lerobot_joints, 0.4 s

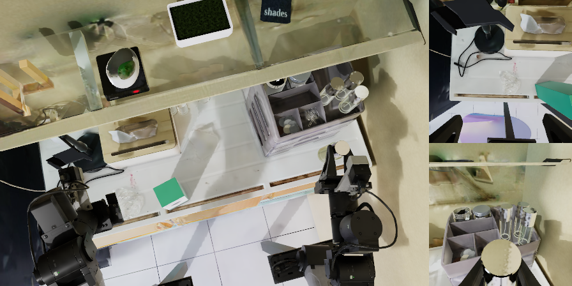R joints -15 31 48 -22 0 0, 250 -282 313, 96 -25 -11, -25 -97 0, 32. L joints 13 77 98 -85 5 10, 271 268 260, 45 2 -89, 3 -100 0, 92. Camera 161 15 1096, 21 -5 -98, -24 -97 0
{"right_j1.pos": -14.8, "right_j2.pos": 31.3, "right_j3.pos": 47.5, "right_j4.pos": -21.8, "right_j5.pos": 0.3, "right_j6.pos": -0.3, "right_grip.pos": 34, "left_j1.pos": 12.7, "left_j2.pos": 76.6, "left_j3.pos": 98.0, "left_j4.pos": -84.7, "left_j5.pos": 5.5, "left_j6.pos": 9.9, "left_grip.pos": 100}

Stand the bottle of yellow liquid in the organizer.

{"right_j1.pos": -36.5, "right_j2.pos": 40.5, "right_j3.pos": 55.9, "right_j4.pos": -21.8, "right_j5.pos": -26.9, "right_j6.pos": -3.5, "right_grip.pos": 22, "left_j1.pos": 12.7, "left_j2.pos": 76.6, "left_j3.pos": 98.0, "left_j4.pos": -84.7, "left_j5.pos": 5.5, "left_j6.pos": 9.9, "left_grip.pos": 100}
